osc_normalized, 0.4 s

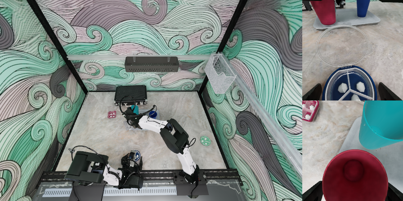R 357 67 72, 50 22 -84, 42 -91 2, 92. L 125 44 12, 88 -22 -41, -25 -97 0, 91. Camera -122 -56 898, 64 -2 -77, -1 -100 1

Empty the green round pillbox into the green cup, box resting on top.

[-0.186, -0.219, 0.188, 0.004, -0.014, -0.164, -1.00, 0.000, -0.001, -0.001, 0.000, 0.000, 0.000, -0.98]
